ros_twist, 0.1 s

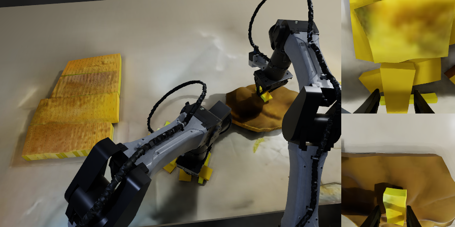R 477 -349 65, 0 -1 -100, 27 -96 1, 37. L 265 -72 29, -1 0 -100, 83 -56 -1, 49. Camera 23 22 707, 53 -6 -84, -12 -99 0

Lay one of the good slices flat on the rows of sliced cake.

right_twist: {linear: {x: 0.004, y: 0.003, z: 0.016}, angular: {x: 0.00, y: 0.00, z: 0.00}}
right_gripper: {position: 0.037}
left_twist: {linear: {x: -0.003, y: 0.001, z: 0.000}, angular: {x: -0.03, y: 0.03, z: 0.03}}
left_gripper: {position: 0.027}
